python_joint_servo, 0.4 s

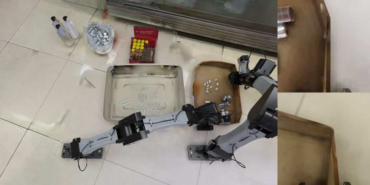R joints -31 109 63 -14 -16 -27, 401 -495 31, 56 -1 -83, 1 -100 1, 42. L joints -74 154 134 -32 12 16, 143 -330 21, -4 -63 -77, -100 8 -2, 44. Camera -4 3 851, 35 4 -94, 1 -100 -3
right.servo_j([-0.541, 1.907, 1.101, -0.237, -0.284, -0.469])
right.gripper.move(0.042)
left.servo_j([-1.297, 2.695, 2.344, -0.559, 0.209, 0.283])
left.gripper.move(0.044)

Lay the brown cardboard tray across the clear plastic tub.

right.servo_j([-0.539, 1.910, 1.106, -0.237, -0.262, -0.440])
right.gripper.move(0.000)
left.servo_j([-1.302, 2.695, 2.345, -0.553, 0.211, 0.272])
left.gripper.move(0.000)
